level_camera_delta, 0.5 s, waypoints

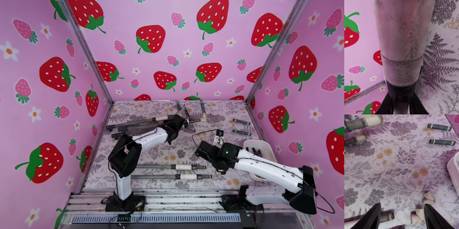R 214 712 351, 20 73 66, 97 -4 -25, 63. L -46 769 560, -21 61 76, 9 79 -60, 21. Camera 894, -1 77 64, 100 2 0

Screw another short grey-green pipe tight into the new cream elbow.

R530547468487494507501 L495530507476490503479
